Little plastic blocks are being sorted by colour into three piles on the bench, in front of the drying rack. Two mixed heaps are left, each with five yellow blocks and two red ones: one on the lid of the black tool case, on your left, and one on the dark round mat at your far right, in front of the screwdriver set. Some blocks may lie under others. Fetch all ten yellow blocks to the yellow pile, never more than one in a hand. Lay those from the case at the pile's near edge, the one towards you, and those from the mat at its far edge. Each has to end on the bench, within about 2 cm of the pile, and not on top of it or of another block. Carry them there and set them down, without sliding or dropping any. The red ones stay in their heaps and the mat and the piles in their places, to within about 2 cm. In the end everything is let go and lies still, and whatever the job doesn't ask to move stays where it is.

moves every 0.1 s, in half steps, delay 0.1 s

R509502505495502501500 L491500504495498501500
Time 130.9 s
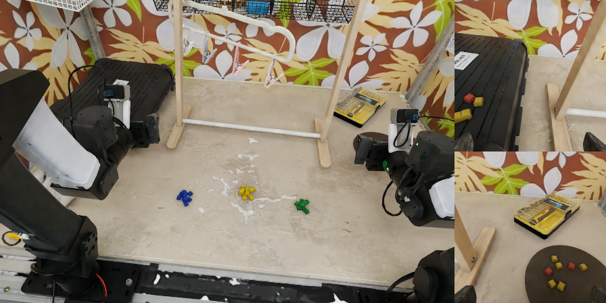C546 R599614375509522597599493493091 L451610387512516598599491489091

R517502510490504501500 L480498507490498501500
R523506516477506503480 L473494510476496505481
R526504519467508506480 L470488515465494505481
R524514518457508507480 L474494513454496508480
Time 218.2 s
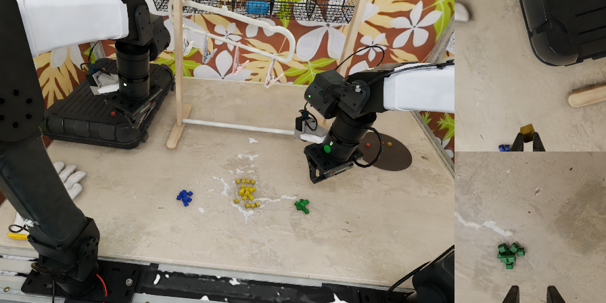C546 R558621346495599510591501542023 L454606370481598510542499591009

R574488508506542501500 L543502465504522500500
R563490503504534500500 L537502468503520499500
R568490509506538501500 L539504467503520499500
R573492514506540501500 L541506468504522500500
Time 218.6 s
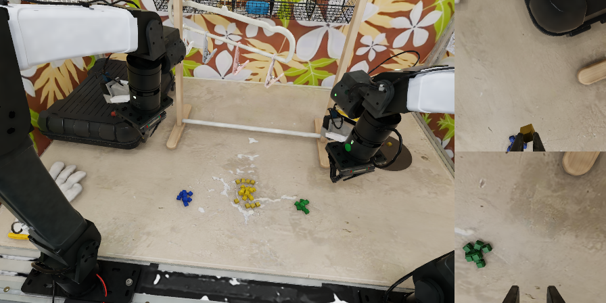C546 R569621347497599510597501523023 L460608364482598512552499586009

R561492510506534501500 L535506471503518499500
R566492517506538501500 L541506473503520499500
R568494522507540499500 L543508474505520499500
R557494521507532499500 L537506475504516500500
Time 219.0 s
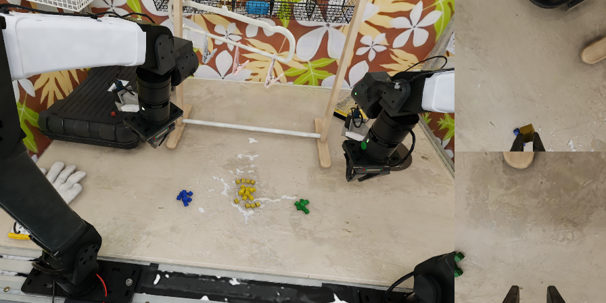C546 R579622348499600510600500505023 L466612360483598514560499580009

R562498528507536499500 L541508473503520499500
R565502535504540500500 L544510475505518499500
R554502531504534500500 L535508479505516499500
R560498544505538499500 L541508477504516498500
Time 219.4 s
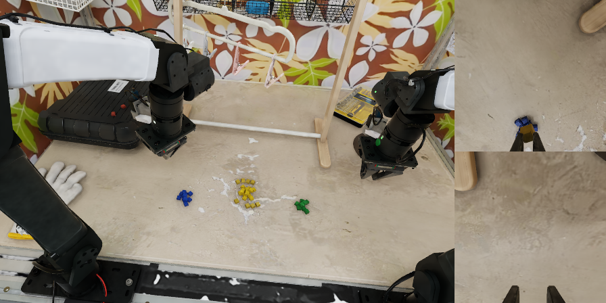C546 R589624351501600509599500485023 L473616355485598515570499572009

R561492555510540499500 L546508480505518499500
R551490552510532499500 L540506482505514499500
R559492554508538498500 L545512477503516499500
R560492560508542498500 L547516478502518501500
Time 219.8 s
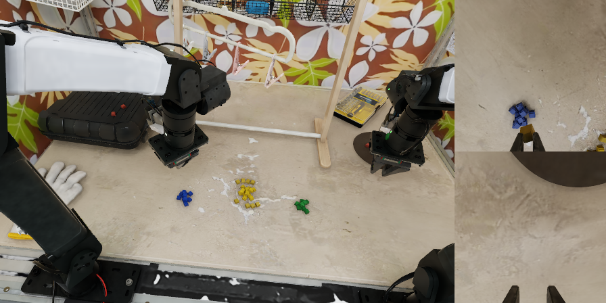C546 R597626357503600510594501467023 L480618351488598518577498564009

R551492552506536497500 L539514481502514501500
R557492553506540497500 L542518478501516503500
R557492558506542497500 L546520480501518503500
R549488551505536499500 L540516482501516503500
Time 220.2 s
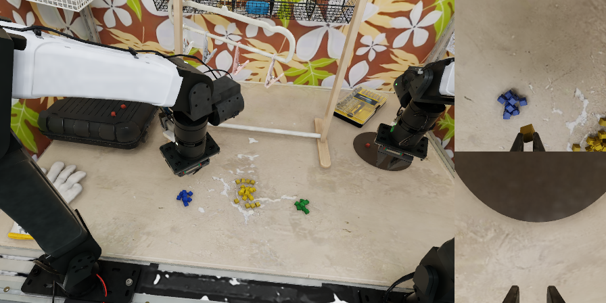C546 R604627365505599510587501451023 L486621348491598520583496556009

R554490554504540498500 L545516482501516503500
R554490558502544497500 L549516482501518503500
R546488549502538497500 L543512485501516503500
R547490550502542497500 L552508486502518501500
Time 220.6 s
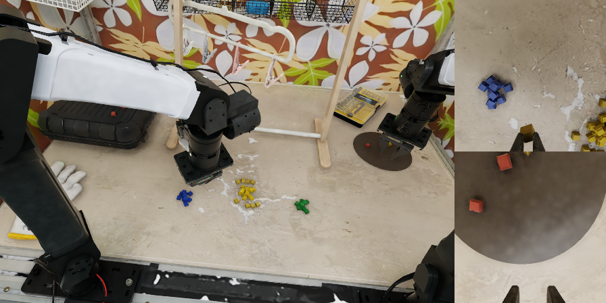C546 R611628375506599510576502435023 L493625344492598520588498548009

R550486549499546497500 L562502489503520499500
R546486545499540497500 L555498492503518499500
R546488545499540497500 L560498492503520499500
R540490534497540498500 L555496492503520499500
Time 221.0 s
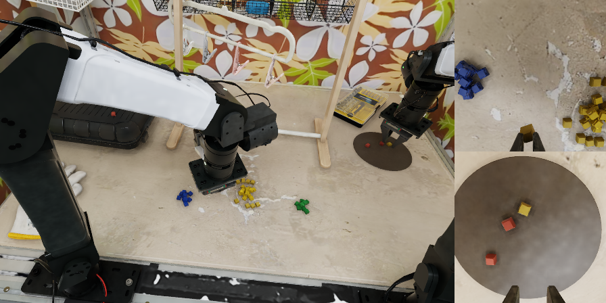C546 R617628385508599510563503422023 L500627342494598520592498540009

R539488541497540498500 L558496491502520501500
R537496532497532498500 L553498491502518501500
R531502518497524498500 L547500494502514501500
R528504511495518497500 L540502495502512501500
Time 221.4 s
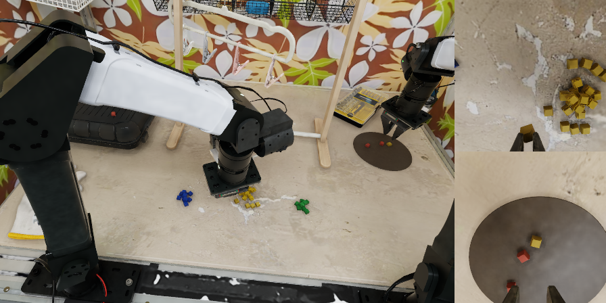C546 R621628393509599509550503414023 L508628340496598521595497532009

R525502509495514497500 L535500495502510501500
R524498511498512496500 L532498495502508501500
R522496506498510496500 L530496496503508499500
R521500500498508496500 L524500498503506499500
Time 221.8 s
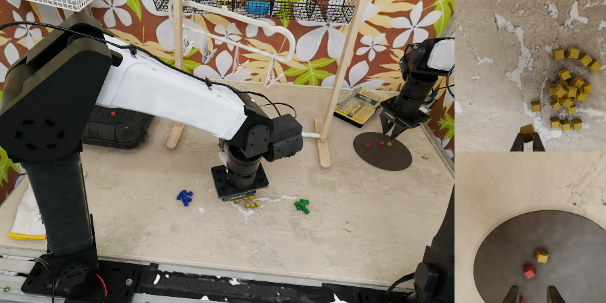C546 R622630396509599507546502411023 L511630339496598521596498528009

R522504498498506496500 L517506498
R518508497498506496500 L514510499
R518504497500506496500 L511508497
R517500498500504496500 L506506497
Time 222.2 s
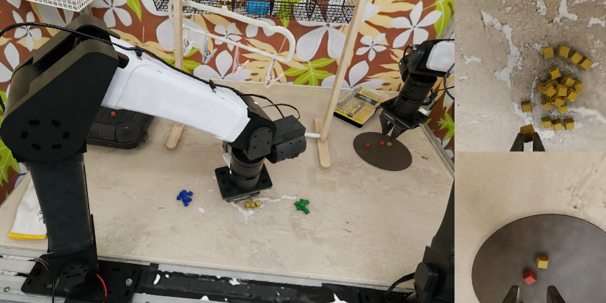C546 R623631396509599506544502410023 L513631340498598522596496527009

R517498498500504496500 L503502495501504505500
R518496497500504496500 L501502494501502505500
R518496497500504496500 L501502494501502507500
R518496497500504496500 L500502496501502505500
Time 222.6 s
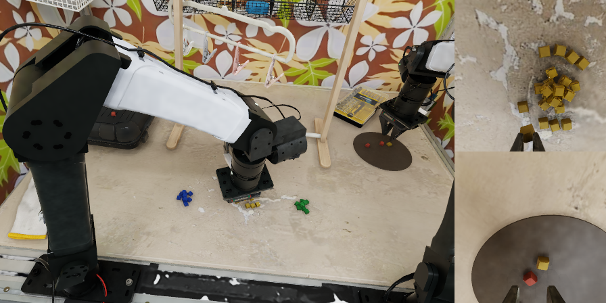C546 R623632396509599506544502410023 L514631340499598522596495527009

R515496497
R508498498 L499494502
R503496499 L501492503
L501494503
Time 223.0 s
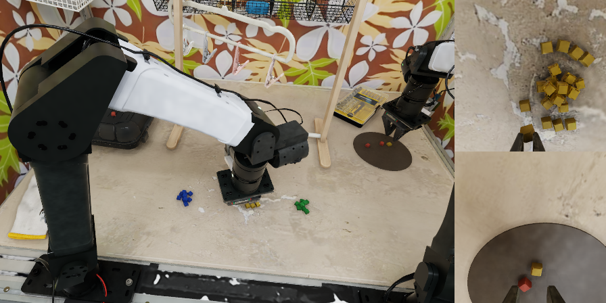C546 R625632396511599506543501410023 L514632339497598522597497526009

L501496503
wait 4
R500508500 L500512500
R500516500 L501520498
R501518498 L501524498
